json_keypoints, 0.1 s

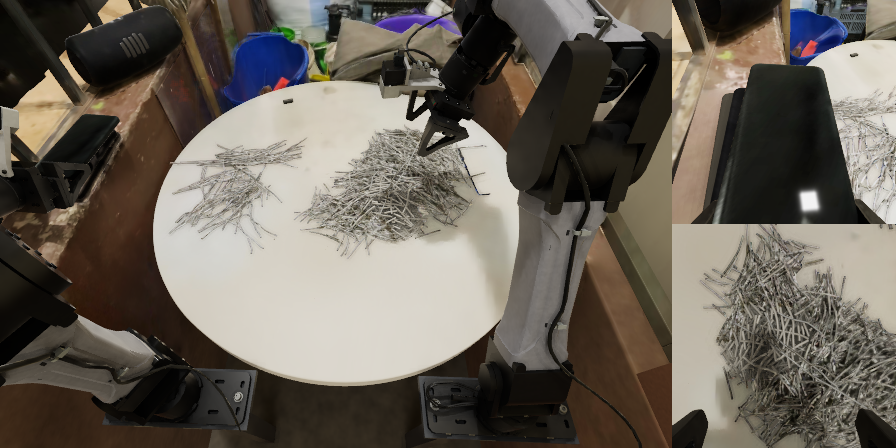R 400 -130 191, -4 42 -91, 99 10 0, 91. L 292 446 196, 90 -10 -43, -9 -99 5, 73. Camera -79 -12 578, 58 3 -81, 4 -100 -2
{"right": {"points": [405.3, -180.9, 300.0, 345.2, -136.2, 190.9, 455.7, -124.6, 191.5]}, "left": {"points": [184.3, 458.1, 248.1, 287.5, 399.4, 198.5, 296.1, 492.0, 194.1]}}

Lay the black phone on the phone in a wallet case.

{"right": {"points": [403.7, -180.9, 299.7, 342.1, -136.2, 191.4, 453.5, -124.8, 190.6]}, "left": {"points": [184.4, 466.1, 237.9, 289.4, 420.2, 184.3, 293.2, 500.2, 183.1]}}
